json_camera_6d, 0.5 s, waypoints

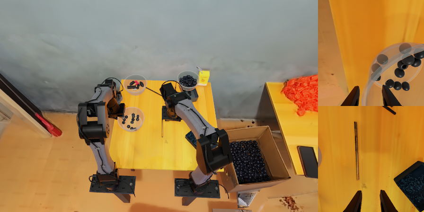R 66 56 983, 1 30 95, 100 1 -2, 29. L -217 62 1087, 15 54 83, 99 -6 -14, 35. Camera 1000, 0 -54 -84
{"right": {"position": [0.066, 0.056, 0.983], "rotation": [0.016, -0.955, 0.296, 1.000, 0.012, -0.015], "gripper": 0.029}, "left": {"position": [-0.217, 0.062, 1.087], "rotation": [0.026, -0.837, 0.547, 0.989, -0.059, -0.138], "gripper": 0.035}}

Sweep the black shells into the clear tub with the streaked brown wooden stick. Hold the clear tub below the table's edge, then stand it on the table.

{"right": {"position": [0.066, 0.056, 0.983], "rotation": [0.016, -0.955, 0.296, 1.000, 0.012, -0.015], "gripper": 0.030}, "left": {"position": [-0.259, 0.008, 0.996], "rotation": [0.026, -0.830, 0.558, 0.988, -0.062, -0.139], "gripper": 0.035}}
